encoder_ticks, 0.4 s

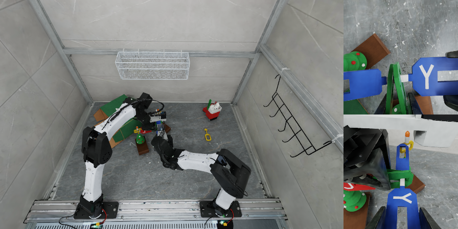R joints 55 96 52 14 40 20, 341 -2 148, 90 18 -39, 20 -98 1, 43. L joints -27 123 116 -69 19 52, 394 40 140, 5 -40 -91, -99 -15 1, 25. Camera -124 -42 876, 65 -2 -76, -1 -100 2
2676,3139,2644,2202,2504,2272,43,1739,3446,3370,1261,2267,2637,25

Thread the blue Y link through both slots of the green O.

2693,3163,2685,2168,2560,2166,0,1739,3446,3371,1263,2266,2635,13
